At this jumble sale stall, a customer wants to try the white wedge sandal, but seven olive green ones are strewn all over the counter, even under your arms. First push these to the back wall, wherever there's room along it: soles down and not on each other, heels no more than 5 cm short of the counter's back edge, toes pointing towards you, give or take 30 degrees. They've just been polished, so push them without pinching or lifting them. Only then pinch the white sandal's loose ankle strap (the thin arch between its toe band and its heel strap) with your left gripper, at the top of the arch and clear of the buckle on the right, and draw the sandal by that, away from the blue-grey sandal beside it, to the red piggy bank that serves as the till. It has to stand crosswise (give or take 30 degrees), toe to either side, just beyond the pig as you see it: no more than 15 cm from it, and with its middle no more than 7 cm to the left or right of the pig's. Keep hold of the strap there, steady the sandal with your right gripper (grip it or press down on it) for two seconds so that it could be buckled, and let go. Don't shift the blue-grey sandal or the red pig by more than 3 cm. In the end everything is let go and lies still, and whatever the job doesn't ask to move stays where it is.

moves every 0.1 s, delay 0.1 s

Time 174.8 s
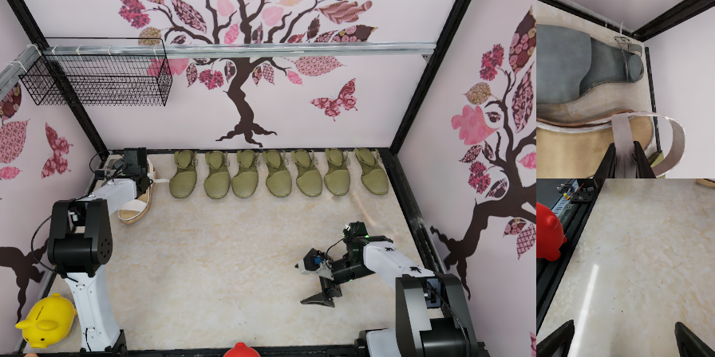C550 R525702326415553492492501600094 L391700419453558566509429569017

L497499453496505502490
L497499452496506502490
L496498453496507502490
L496498452496508502490
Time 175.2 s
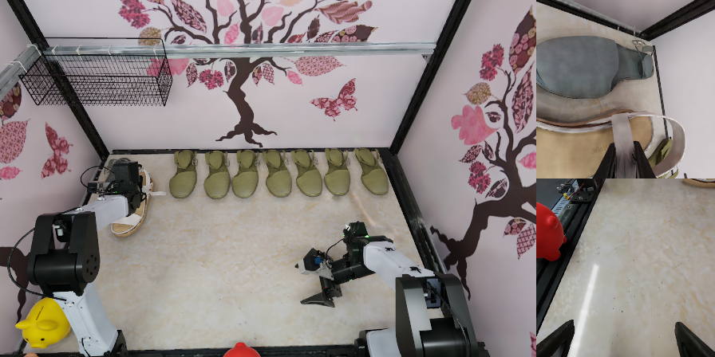C550 R525702326415553492492501600094 L391700405457558569514429569017

L494498452496510502490
L493498453497512502490
L494498455497514502490
L494498456498519503490
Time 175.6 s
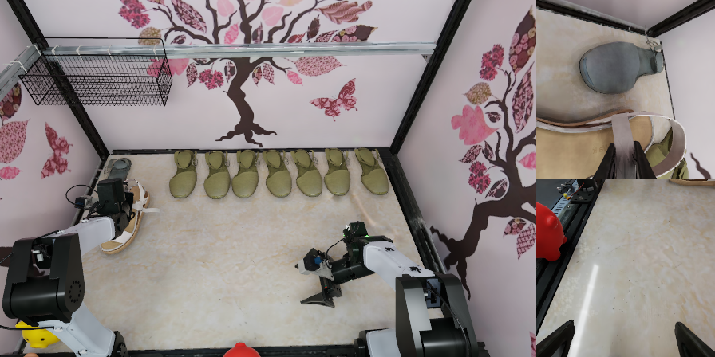C550 R525702326415553492492501600094 L389700390464559572519429568017

L494499457498524503490
L495499464498527503490
L497500472498530503490
L502500481498532503490
